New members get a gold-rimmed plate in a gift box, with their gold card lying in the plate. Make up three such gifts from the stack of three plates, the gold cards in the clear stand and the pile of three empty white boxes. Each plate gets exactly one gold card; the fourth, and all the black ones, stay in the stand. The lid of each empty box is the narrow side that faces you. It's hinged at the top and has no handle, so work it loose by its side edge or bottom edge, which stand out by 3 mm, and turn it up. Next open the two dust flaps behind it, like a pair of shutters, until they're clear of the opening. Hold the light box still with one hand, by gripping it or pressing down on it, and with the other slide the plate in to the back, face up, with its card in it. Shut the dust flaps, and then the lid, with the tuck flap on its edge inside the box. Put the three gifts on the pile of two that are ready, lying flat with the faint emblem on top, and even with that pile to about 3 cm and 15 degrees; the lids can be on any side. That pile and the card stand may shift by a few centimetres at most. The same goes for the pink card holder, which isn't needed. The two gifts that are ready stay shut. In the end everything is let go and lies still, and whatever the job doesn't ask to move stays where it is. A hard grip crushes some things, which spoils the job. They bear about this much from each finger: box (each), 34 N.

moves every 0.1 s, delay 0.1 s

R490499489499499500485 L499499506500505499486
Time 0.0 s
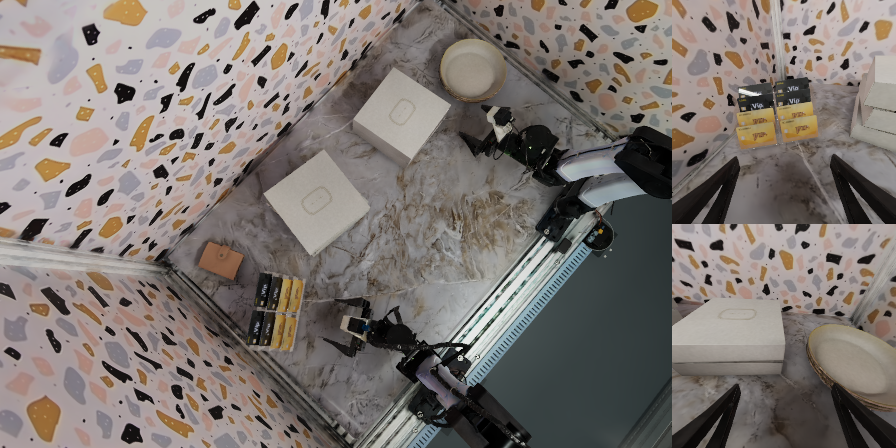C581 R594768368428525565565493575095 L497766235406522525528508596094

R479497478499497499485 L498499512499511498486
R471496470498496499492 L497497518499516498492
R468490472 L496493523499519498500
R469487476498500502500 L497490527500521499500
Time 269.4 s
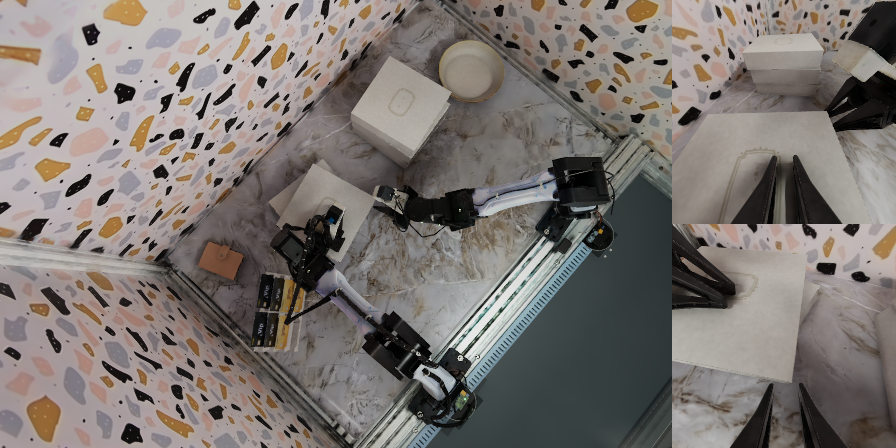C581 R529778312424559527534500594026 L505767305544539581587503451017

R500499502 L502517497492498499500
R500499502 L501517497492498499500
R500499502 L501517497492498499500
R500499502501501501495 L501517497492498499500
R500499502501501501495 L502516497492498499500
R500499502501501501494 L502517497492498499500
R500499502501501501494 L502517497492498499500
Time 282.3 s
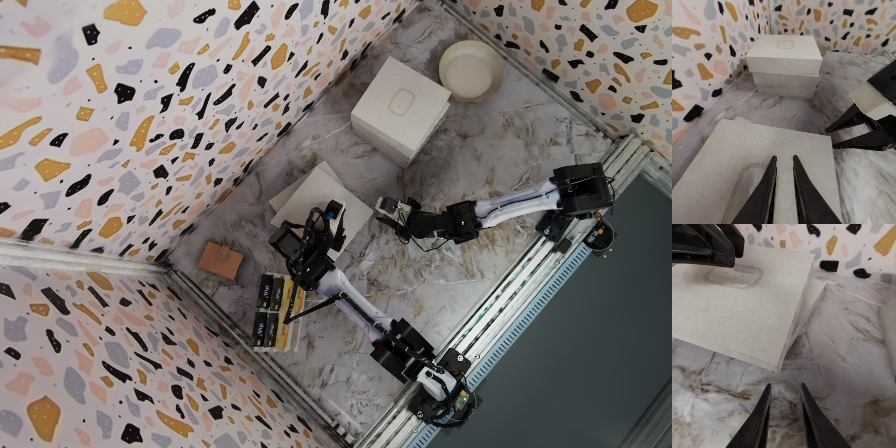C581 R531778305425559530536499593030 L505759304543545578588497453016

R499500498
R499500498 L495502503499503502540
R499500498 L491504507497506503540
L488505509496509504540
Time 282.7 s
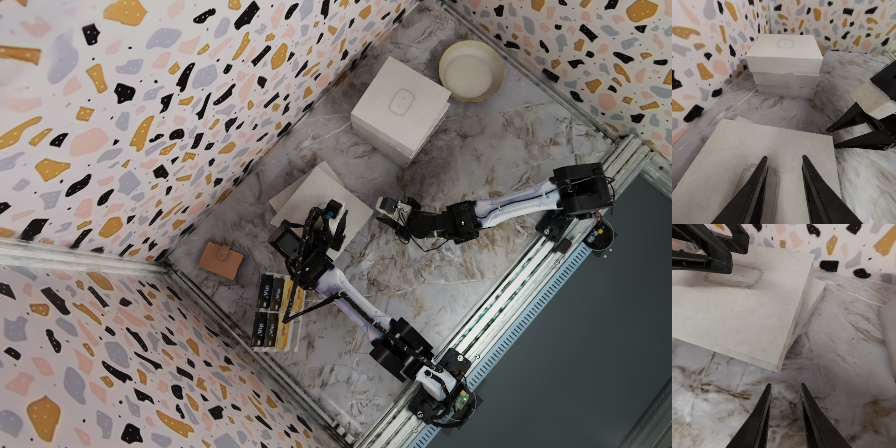C581 R531778305425559530536499593030 L502759306544545578587500451056

L491507506494511504535
L499507498493508502525
L505507492493505500508
L510507489492503498500
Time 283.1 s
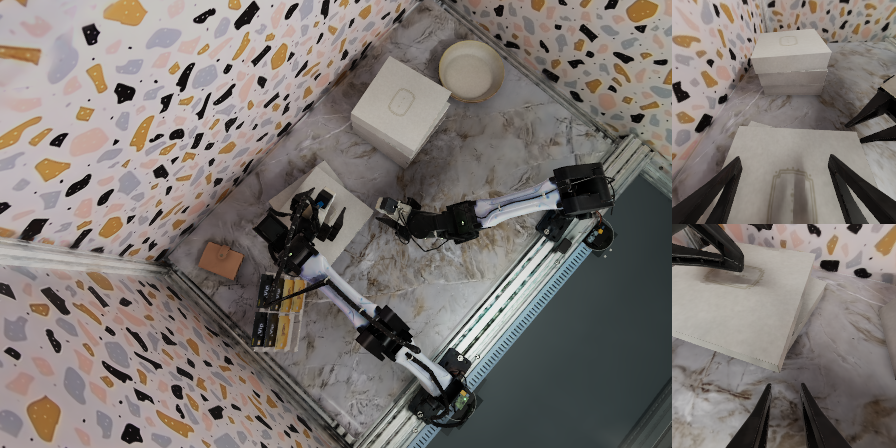C581 R531778305425559529536500593030 L498760309548548574583503444089

L506504492494501499500
L503509495495501500500
L503516495496500500500
L502521496496500500500
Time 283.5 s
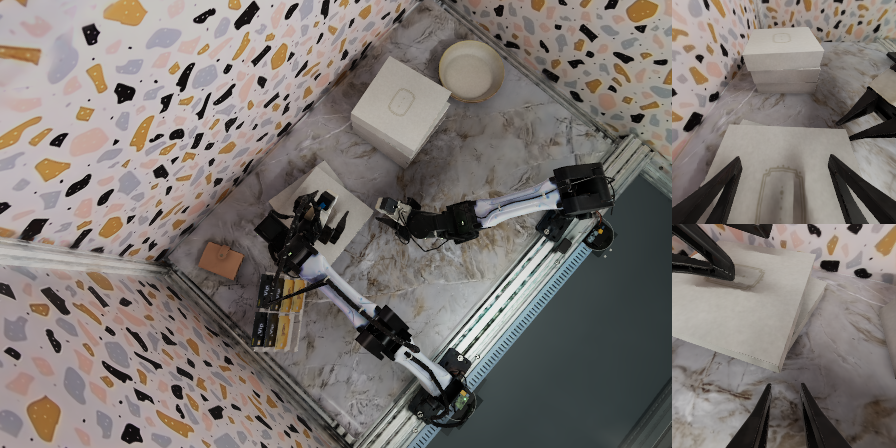C581 R531778305424559529536500593030 L499761308550548572582501443089

L501524497497500501500
L499514499
L498513500499499503500
L498513500
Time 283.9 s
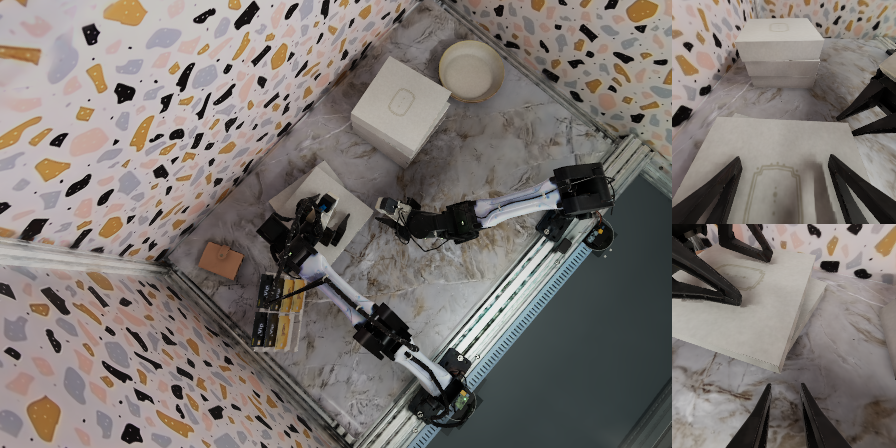C581 R531778305424559529536500593030 L500766307550549571582499443089

L498513499
L499511498497499501500
L499514497496499502500
L499517496495499502500
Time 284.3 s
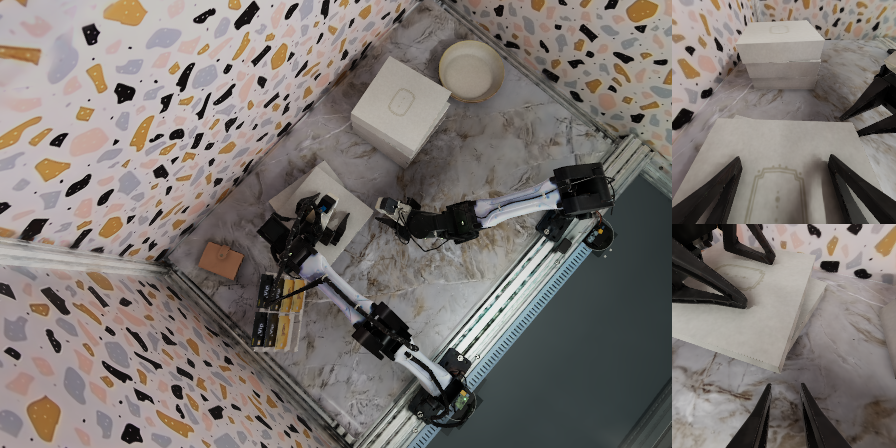C581 R531778305424559529536500593030 L500767308551547572582501442089

L499520496495499502500
L498521496494499502500
L498521496494498503500
L497521496493498503500
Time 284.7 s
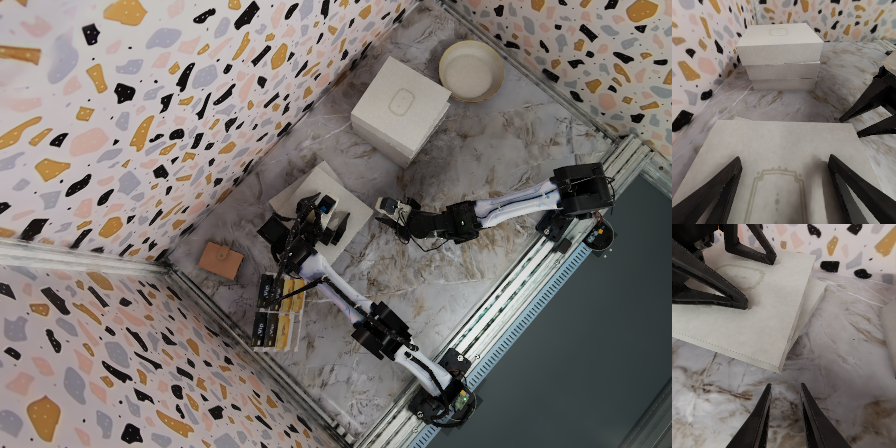C581 R531777305424559529536500593030 L501767308552545573581501442089

L497521495493498503500
L497521495492498504500
L497521495492498504500
L497521495492498504500
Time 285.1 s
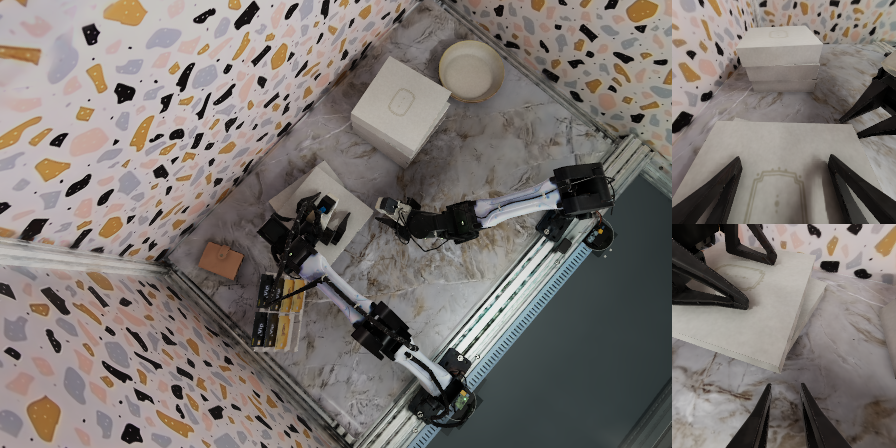C581 R531777305424559529536500593030 L501767309552543573581501442089

L497521495492498504500
L497520495492498504500
L497520495491498504500
L497520495491498504500
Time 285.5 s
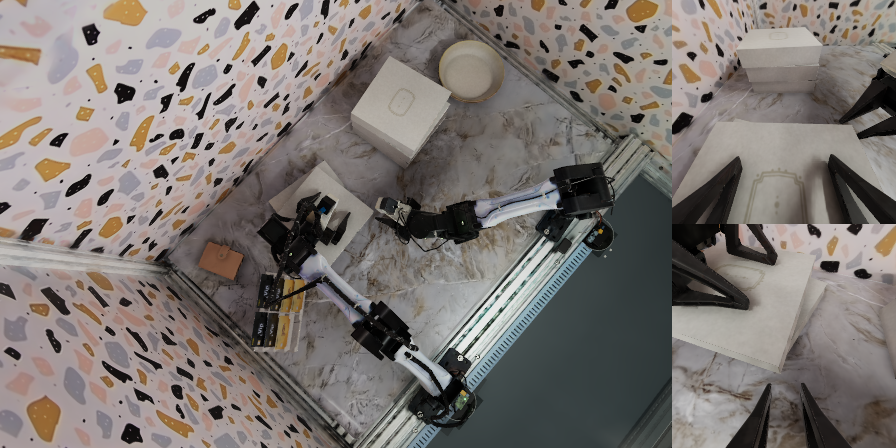C581 R531778305424559529536500593030 L501767309552543574581501442089

L496520495491498505500
L497520495491498504500
L497520495491498504500
L500500500500500500500
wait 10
L500502500494498500500
L500504500489497500500
L500507500490497501500
L501511500492498499500
L502514499494499498500
L502517499495499498500
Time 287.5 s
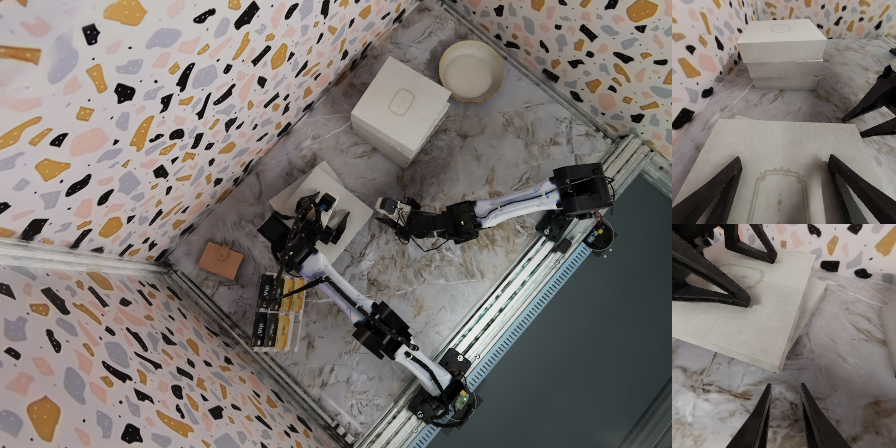C581 R531778305424559529536500593030 L500767309550547572582501443089

L502517499495499498500
L502517499495499498500
L502517499495499498500
L502517501495497498500
L502516502495495498500
L502515502494494498500
L501516503492493499500
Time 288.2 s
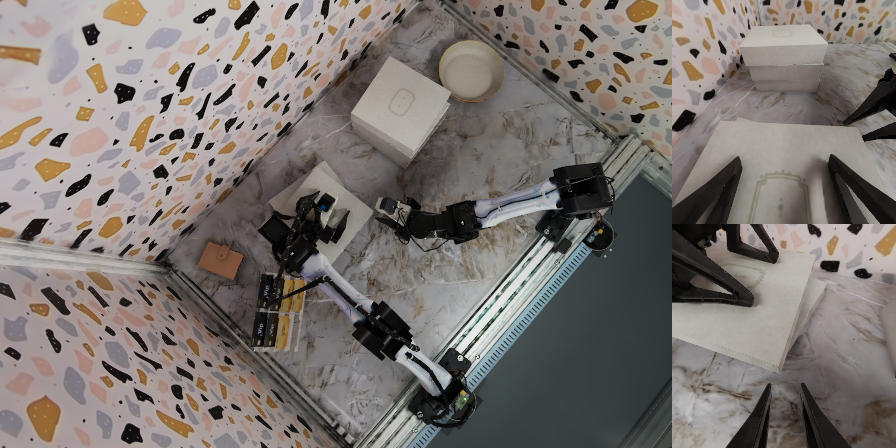C581 R531778305424559529536500593030 L500767310550544575583500445089

L501516504492493499500
L501516503491492499500
L501516503491492499500
L501516503491491500500
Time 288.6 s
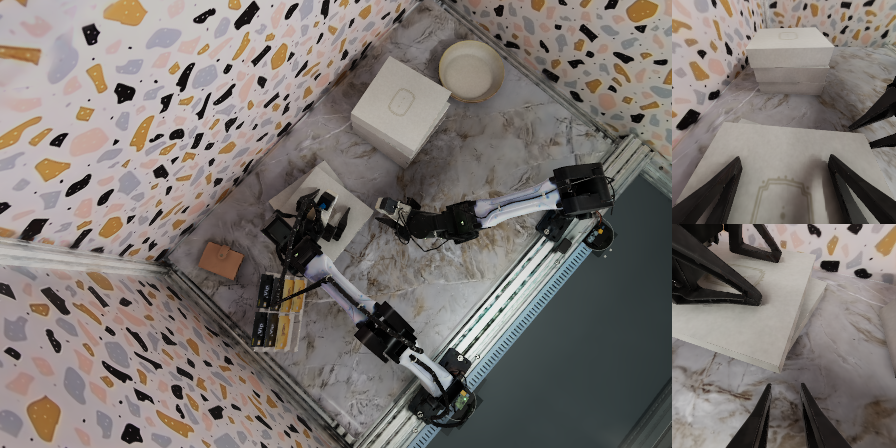C581 R531778305424559529536500593030 L500767312547543577585500448089

L501516502491493500500
L501516500490494500500
L501516499491496500500
L501516497491496499500
